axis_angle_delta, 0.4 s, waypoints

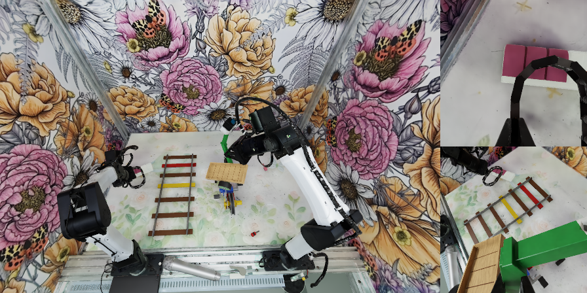R 293 -64 368, 28 68 -68, 83 -53 -19, 14. L 374 443 66, 37 21 -91, 49 -87 -1, 7. Camera -98 -26 885, 63 -1 -77, -3 -100 0

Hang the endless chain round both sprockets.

right position: 0.0 0.0 0.0; rotation: 0.10 0.41 -0.91 0.1; gripper: 0.0
left position: -6.4 -1.0 -0.5; rotation: 0.35 -0.93 -0.12 4.9; gripper: 0.0
